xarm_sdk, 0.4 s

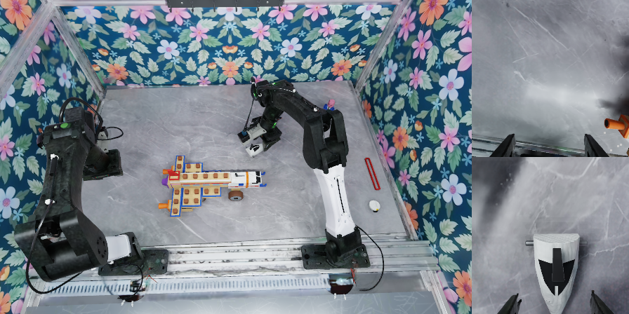R 406 -107 52, -13 18 -97, 87 50 -3, 59. L 224 365 173, 14 3 -99, 17 -99 -1, 54. Camera -148 10 877, 51 -2 -86, -3 -100 1
right.set_servo_cartesian([406.2, -107.0, 51.6, -178.4, -13.0, 119.7])
right.set_gripper_position(520)
left.set_servo_cartesian([224.5, 365.3, 172.6, -179.5, -8.0, 9.7])
left.set_gripper_position(478)

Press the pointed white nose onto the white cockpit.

right.set_servo_cartesian([403.0, -97.4, 33.5, -178.9, -14.3, 120.0])
left.set_servo_cartesian([224.5, 365.3, 172.7, -179.6, -8.1, 9.7])
left.set_gripper_position(470)
